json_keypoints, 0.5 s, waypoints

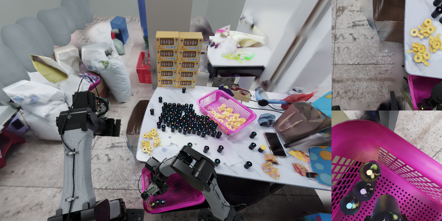R 137 84 -87, -27 26 -93, 70 71 -1, 27. L 276 276 318, 50 1 -87, 0 -100 0, 92. Camera -96 19 846, 68 2 -74, 3 -100 0
{"right": {"points": [169.6, 52.6, 23.6, 120.1, 67.2, -87.3, 153.1, 100.9, -87.5]}, "left": {"points": [215.9, 275.6, 421.6, 275.9, 220.1, 317.3, 275.6, 332.3, 317.8]}}

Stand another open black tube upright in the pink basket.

{"right": {"points": [169.7, 52.6, 17.6, 124.6, 69.3, -93.8, 149.9, 95.4, -94.2]}, "left": {"points": [215.9, 275.6, 421.7, 276.0, 220.1, 317.5, 275.7, 332.3, 318.0]}}
